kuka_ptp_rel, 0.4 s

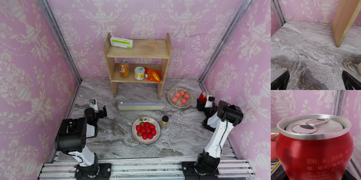R joints -29 137 46 84 -29 0, 466 -477 42, 100 -1 -9, -1 -100 -3, 66. L joints 6 94 20 53 4 -2, 385 333 82, 93 3 -36, 5 -100 5, 94. Camera -135 73 885, 65 -1 -76, -2 -100 0

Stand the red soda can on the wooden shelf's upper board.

R: PTP_REL {A1 3.83, A2 -21.95, A3 -5.44, A4 -17.26, A5 0.88, A6 -0.33}
R: GRIP(55.4)
